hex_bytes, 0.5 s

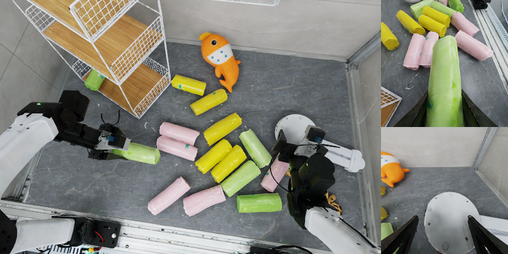R 337 639 181, 22 39 89, 97 -1 -24, 88. L -199 619 133, 69 71 -15, -22 1 -98, 46. Camera 723, 0 95 32, 100 0 0

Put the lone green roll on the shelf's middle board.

80080080080080080000083A7E05C09DC8B153B831
